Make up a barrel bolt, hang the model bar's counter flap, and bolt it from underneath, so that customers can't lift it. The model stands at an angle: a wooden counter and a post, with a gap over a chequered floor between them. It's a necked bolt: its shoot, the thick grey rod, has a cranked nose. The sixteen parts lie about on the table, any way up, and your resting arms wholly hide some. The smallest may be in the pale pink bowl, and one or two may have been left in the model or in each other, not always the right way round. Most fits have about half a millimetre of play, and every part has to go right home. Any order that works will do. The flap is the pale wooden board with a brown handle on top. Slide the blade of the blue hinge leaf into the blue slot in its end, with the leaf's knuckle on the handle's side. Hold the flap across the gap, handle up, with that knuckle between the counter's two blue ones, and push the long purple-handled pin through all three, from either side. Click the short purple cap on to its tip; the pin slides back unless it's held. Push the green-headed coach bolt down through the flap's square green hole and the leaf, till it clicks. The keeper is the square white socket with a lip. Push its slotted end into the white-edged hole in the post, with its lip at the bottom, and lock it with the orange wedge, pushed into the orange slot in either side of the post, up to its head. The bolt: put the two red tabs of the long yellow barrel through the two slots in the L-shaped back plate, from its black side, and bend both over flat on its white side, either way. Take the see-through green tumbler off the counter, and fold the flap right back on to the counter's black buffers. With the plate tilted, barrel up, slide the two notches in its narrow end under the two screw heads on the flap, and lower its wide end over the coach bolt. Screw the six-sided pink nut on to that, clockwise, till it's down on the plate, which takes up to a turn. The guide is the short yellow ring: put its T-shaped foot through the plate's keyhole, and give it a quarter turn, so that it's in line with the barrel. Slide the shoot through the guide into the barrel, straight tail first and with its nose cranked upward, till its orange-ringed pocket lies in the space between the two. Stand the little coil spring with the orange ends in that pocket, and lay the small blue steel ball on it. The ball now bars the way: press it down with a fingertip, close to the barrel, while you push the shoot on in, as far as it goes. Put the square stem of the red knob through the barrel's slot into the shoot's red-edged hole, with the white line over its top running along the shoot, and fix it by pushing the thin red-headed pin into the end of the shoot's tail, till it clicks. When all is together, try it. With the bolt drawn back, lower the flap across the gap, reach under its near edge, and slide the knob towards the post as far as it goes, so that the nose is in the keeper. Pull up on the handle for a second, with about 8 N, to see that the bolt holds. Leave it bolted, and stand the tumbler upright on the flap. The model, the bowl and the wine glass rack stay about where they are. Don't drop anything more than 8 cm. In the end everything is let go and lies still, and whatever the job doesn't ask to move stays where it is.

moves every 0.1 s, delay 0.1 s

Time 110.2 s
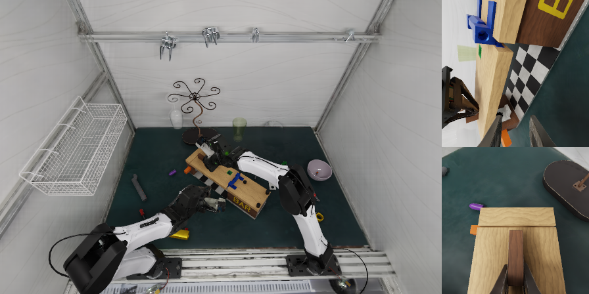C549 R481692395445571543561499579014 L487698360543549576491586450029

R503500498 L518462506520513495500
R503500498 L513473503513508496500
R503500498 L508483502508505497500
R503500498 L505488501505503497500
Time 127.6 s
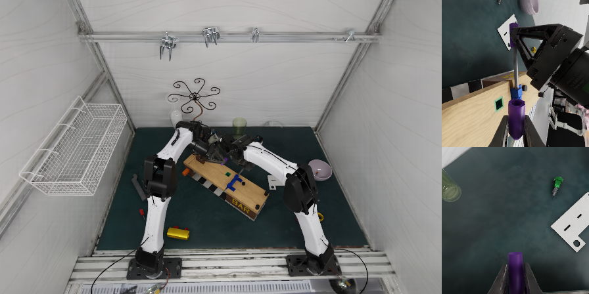C549 R536689393540579547575502434017 L505682382583551476539417459015

R459508449484491508500
R459508449484491508500
R459508449484491508500
R459508449484491508500
R459508449484491508500
R459509449484491508500
R459508449484491508500
R459508449484491508500
R459509449484491508500
R459509449484491508500
R459509449484491508500
R500500500500500500500
hold
R498500498
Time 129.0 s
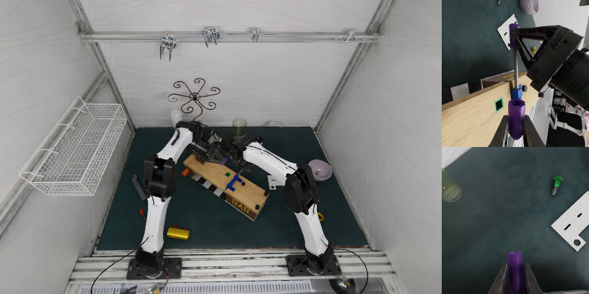C549 R536689393540579547574503433017 L505682382583551476539417459015

R496500497
R496500497
R496501498498499502500
R497502499497498502500
R496504500496497503500
R496505500495496504500
R496504500496496504500
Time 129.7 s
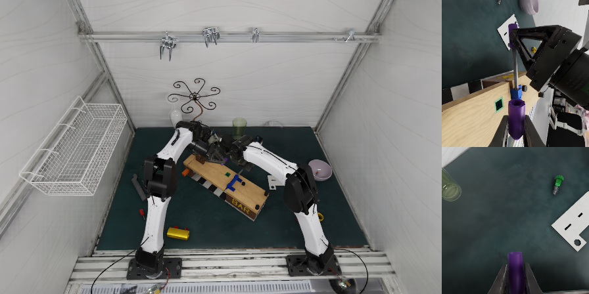C549 R536690393539579547575502434017 L505682382583551476539417459015

R496503501497497503500
R496506500496498504500
R495509499494499505500
R496506497496501504500
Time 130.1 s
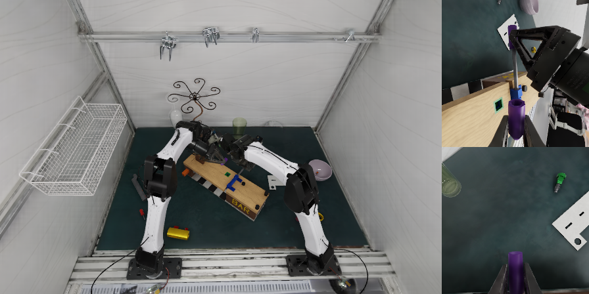C549 R536690393537581546576502435017 L505682382583551476539417459015

R497502495499502501500
R494499497501499499500
R491498499502496498500
R490501501499494500500
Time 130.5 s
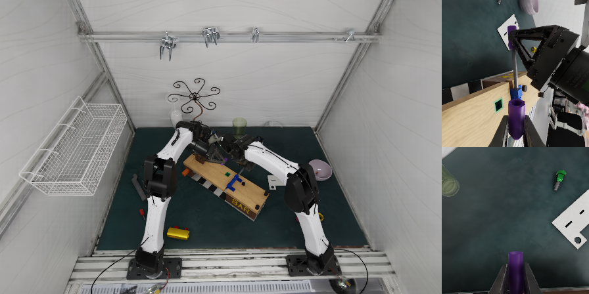C549 R536690393537581545575502434017 L505682382583551476539417459015

R489506502496493503500
R492506500497496503500
R495505499498500503500
R494504496
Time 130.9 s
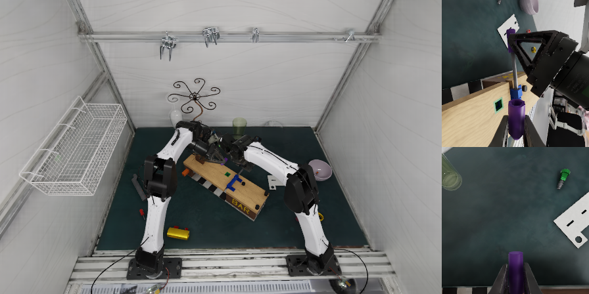C549 R534690392535582545578501438016 L505682382583551476539417459015

R492503493
R489503490
R487503488
R488503489
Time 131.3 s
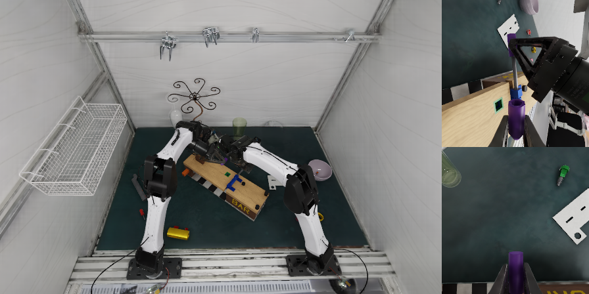C549 R533690390535583544578501438016 L505682382583551476539417459015

R489503489501502501500
R489503490501503501500
R489503490502502501500
R487503487
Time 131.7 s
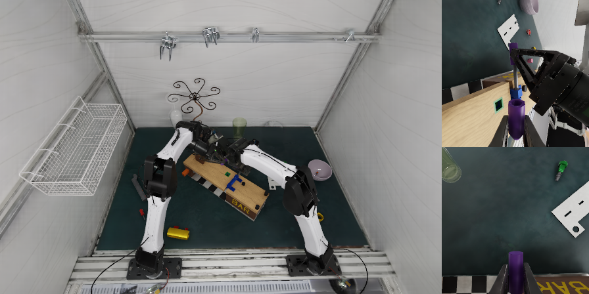C549 R531690387535582544578501437016 L505682382583551476539417459015

R484504484
R482504481
R480504478498501503500
R480504478498500503500
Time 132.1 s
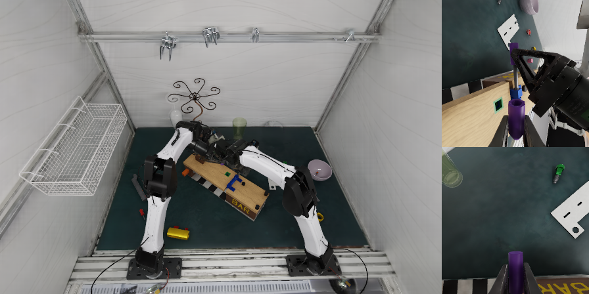C549 R531690387537580547576502436016 L505682382583551476539417459015

R478504475497500503500
R476504473497499503500
R475504471496499502500
R473504469496498503500
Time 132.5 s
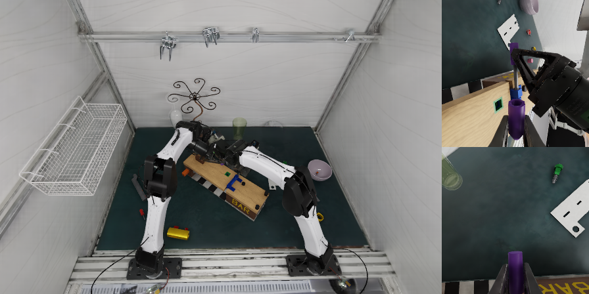C549 R531690387538579547575503434017 L505682382583551476539417459015

R472504467495497503500
R470505465493496503500
R470505465493496503500
R470505465493495504500
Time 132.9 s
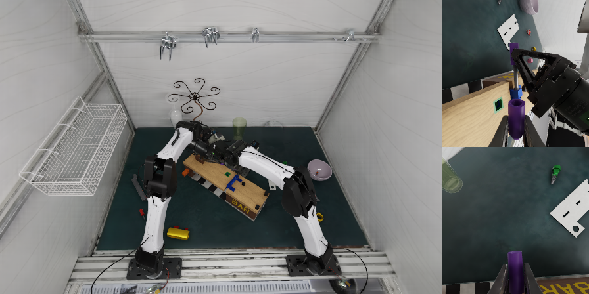C549 R531690387539578548574504433017 L505682382583551476539417459015

R470505465492495504500
R470505465492495504500
R470505465492495504500
R470505465492495504500
R470505465492495504500
R470505465492495504500
R470505465492495504500
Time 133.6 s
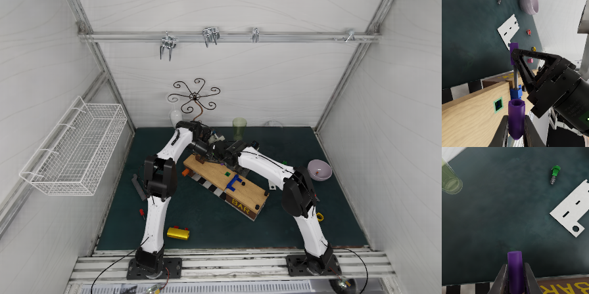C549 R531690387540578549573505432017 L505682382583551476539417459015

R470505465491494504500
R470505465491494504500
R470505466491494504500
R470505466491494504500
R470505465491494504500
R500500500500500500500
hold
R498500498
R497501498
R497502499498498502500
R497504501497496503500
R497503500497496503500
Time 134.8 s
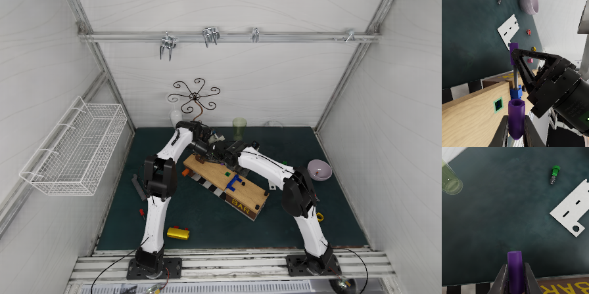C549 R531690387540578549573505432017 L505682382583551476539417459015

R497503500497497502500
R497506500495498503500
R497509499493499504500
R497506498495500503500
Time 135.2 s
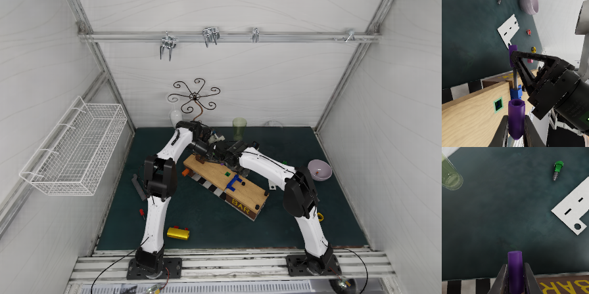C549 R531690386537580548574505433017 L505682382583551476539417459015

R498504498498501501500
R499501498500502499500
R500500497501503498500
R499499498501501498500
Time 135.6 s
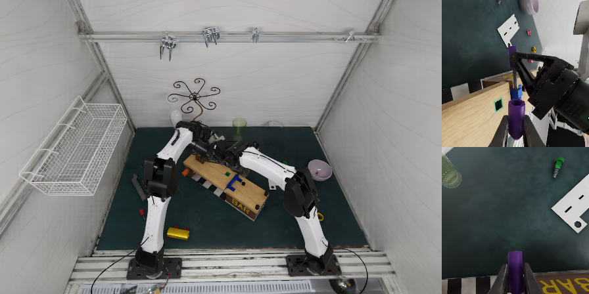C549 R531691386536581547574506433017 L505682382583551476539417459015

R497498499502499497500
R495498501502497497500
R494497502502496497500
R495500503501495498500
